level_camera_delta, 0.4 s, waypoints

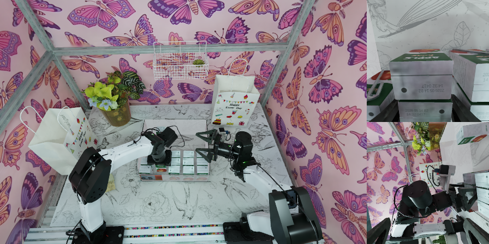R 59 685 435, -93 8 36, 2 98 -17, 92. L -113 845 429, 0 98 19, 100 2 -6, 60. Camera 919, -1 78 62, 100 1 0

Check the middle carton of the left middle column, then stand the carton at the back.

R500500500499499500500 L499497499500499500478
